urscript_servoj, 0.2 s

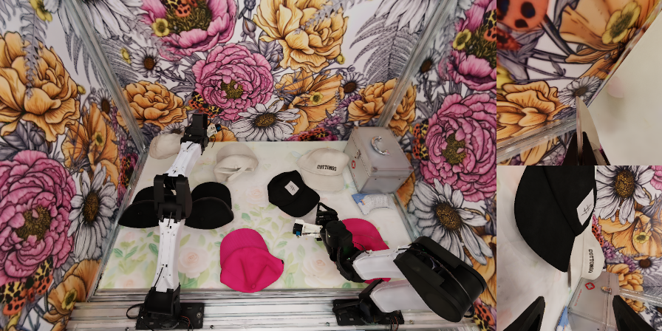R joints 33 79 8 51 29 -81, 306 -203 79, 95 4 -31, 31 3 95, 69. L joints -6 146 135 -24 -28 70, 679 303 146, 78 38 -50, -43 -26 -86, 4. Camera -133 58 866, 65 0 -76, -2 -100 -1
servoj([0.5690, 1.3778, 0.1321, 0.8854, 0.4988, -1.4070]) # right
rq_move(67) # right
servoj([-0.1114, 2.5472, 2.3645, -0.4216, -0.4888, 1.2141]) # left
rq_move(245) # left

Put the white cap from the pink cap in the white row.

servoj([0.5658, 1.3754, 0.1342, 0.8893, 0.4907, -1.4082]) # right
rq_move(64) # right
servoj([-0.0714, 2.6386, 2.4873, -0.4829, -0.5967, 1.1762]) # left
rq_move(255) # left
